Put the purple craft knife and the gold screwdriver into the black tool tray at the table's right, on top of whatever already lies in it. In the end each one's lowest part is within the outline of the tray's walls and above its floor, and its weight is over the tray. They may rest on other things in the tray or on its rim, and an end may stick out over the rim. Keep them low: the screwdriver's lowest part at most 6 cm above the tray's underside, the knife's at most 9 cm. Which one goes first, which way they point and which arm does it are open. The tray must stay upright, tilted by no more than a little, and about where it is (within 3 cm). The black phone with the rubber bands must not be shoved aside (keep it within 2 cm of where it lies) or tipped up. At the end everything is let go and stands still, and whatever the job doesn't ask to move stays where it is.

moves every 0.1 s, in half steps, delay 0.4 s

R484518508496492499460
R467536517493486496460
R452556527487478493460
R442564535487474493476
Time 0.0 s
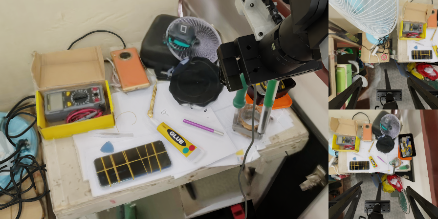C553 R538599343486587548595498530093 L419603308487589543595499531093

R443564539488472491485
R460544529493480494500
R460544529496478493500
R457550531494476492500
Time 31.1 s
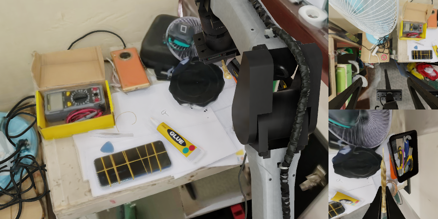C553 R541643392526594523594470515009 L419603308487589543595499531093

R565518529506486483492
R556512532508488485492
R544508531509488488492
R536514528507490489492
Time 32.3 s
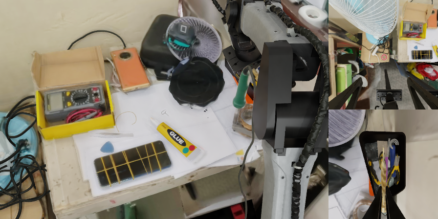C553 R560654399533589531587458526009 L419603308487589543595499531093

R519520505495500495492
R517516504497500495492
R516516504497500495492
R516516504497500495492
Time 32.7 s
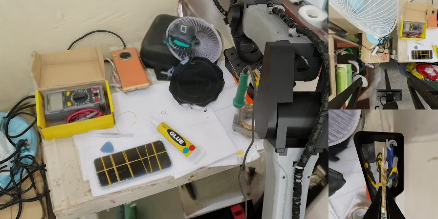C553 R562655400534588533586457526009 L419603308487589543595499531093

R516516502495500495492
R516516502495500495492
R516516502495500495492
R516516502495500495492
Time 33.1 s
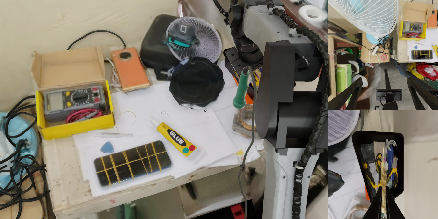C553 R562655400534588534586456526009 L419603308487589543595499531093

R516516502495500497492
R516516502495500497492
R514516501
R512514503
R510514502
R510514502
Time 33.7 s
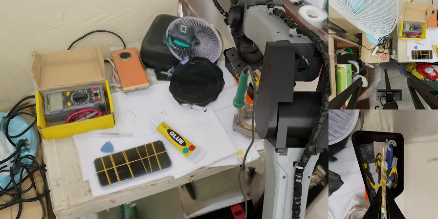C553 R563655400535588534586456527009 L419603308487589543595499531093

R510514502
R510514502
R510514502
R510510502
R507502504
R503494505
R501492502
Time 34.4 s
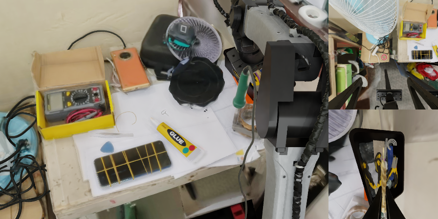C553 R563656400535588533585456528009 L419603308487589543595499531093

R500496502
hold
hold
R504502501
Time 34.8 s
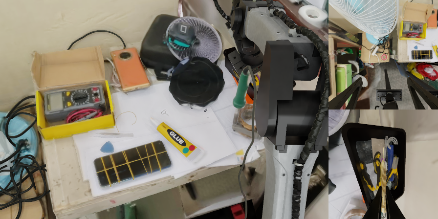C553 R564658401536588532585455528009 L419603308487589543595499531093

R507506504
R509508504
R509512506
R506514508
R504512509
R502514507
R499518504
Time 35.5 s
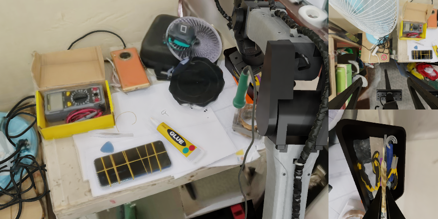C553 R565658401536588531585455528009 L419603308487589543595499531093

R498520501
R498526500
R497532495
R497532495
